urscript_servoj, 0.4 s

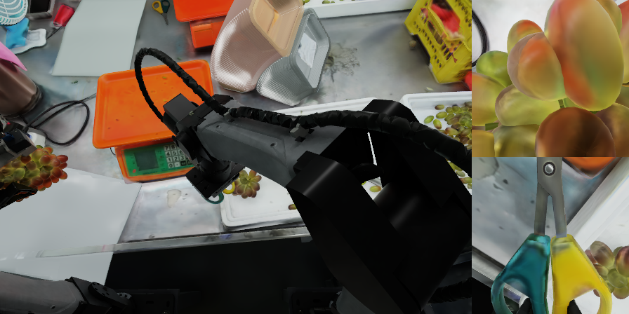R joints 43 109 72 -51 -4 1, 243 31 107, -2 7 -100, 67 -74 -7, 25. L joints 52 107 74 -53 20 103, 264 456 139, 32 -15 -93, -75 -64 -16, 85. Camera 50 -29 654, 43 3 -90, -1 -100 -4
servoj([0.7540, 1.8982, 1.2496, -0.8959, -0.0663, 0.0129]) # right
rq_move(188) # right
servoj([0.9138, 1.8648, 1.2983, -0.9197, 0.3552, 1.7931]) # left
rq_move(23) # left

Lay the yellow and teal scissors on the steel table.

servoj([0.8069, 1.9931, 1.2990, -0.8508, -0.0942, -0.0853]) # right
rq_move(204) # right
servoj([0.9662, 1.9415, 1.2269, -0.8513, 0.3951, 1.8687]) # left
rq_move(33) # left
